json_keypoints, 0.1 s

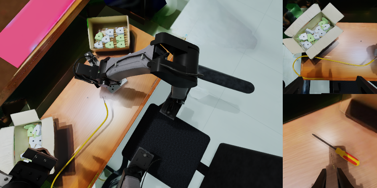R 374 -105 40, 46 -19 -87, -40 -92 -2, 20. L 273 241 306, 48 -1 -88, -2 -100 0, 92. Camera 87 -2 698, 11 -17 -98, -86 -52 0
{"right": {"points": [318.5, -82.2, 144.0, 382.1, -86.5, 40.4, 366.3, -122.9, 39.8]}, "left": {"points": [215.1, 242.2, 411.0, 272.0, 185.1, 306.0, 274.2, 297.1, 306.0]}}

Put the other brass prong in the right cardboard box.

{"right": {"points": [315.9, -82.9, 144.6, 380.7, -90.5, 41.9, 364.0, -127.8, 42.2]}, "left": {"points": [215.0, 242.2, 411.1, 272.0, 185.0, 306.2, 274.1, 296.9, 306.1]}}
